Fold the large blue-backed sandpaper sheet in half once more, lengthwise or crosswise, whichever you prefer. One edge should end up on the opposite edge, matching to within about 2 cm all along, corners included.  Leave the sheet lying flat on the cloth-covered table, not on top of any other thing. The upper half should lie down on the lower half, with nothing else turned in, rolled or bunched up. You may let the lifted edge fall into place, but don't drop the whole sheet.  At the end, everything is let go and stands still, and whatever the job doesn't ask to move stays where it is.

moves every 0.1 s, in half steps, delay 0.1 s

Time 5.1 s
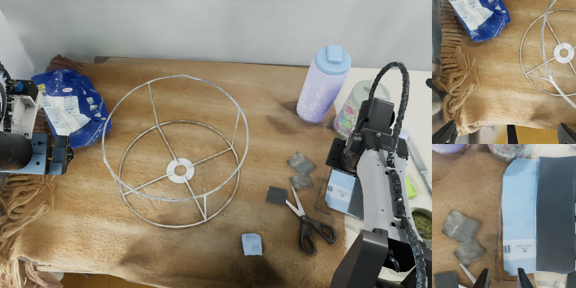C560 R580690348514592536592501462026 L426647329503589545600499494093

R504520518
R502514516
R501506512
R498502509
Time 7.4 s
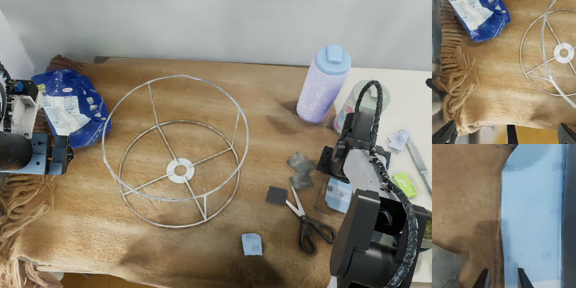C560 R582713354515593533591500460026 L426647329503589545600499494093

R509530504
R507524496500500500490
R505522488498500500490
R505518486496500501494
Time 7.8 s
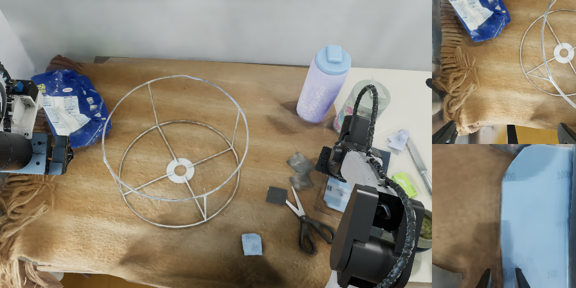C560 R582715357516592537591500460020 L426647329503589545600499494093

R505518485
R505518485
R503518485
R503516485496500501483
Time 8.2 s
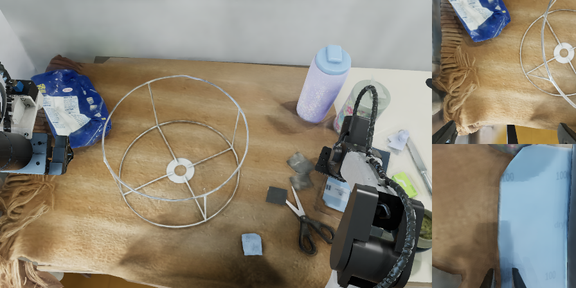C560 R583716357516592537591500459017 L426647329503589545600499494093

R502510489498498500483
R500506492499498502492
R498504492499498502492
R498504492499498502492
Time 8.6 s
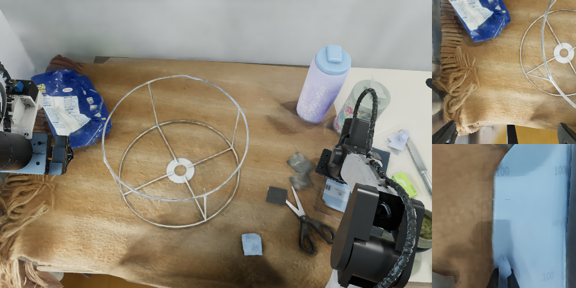C560 R583717356516592537591500459008 L426647329503589545600499494093

R498492492
R498478492
R500458492
R500438492
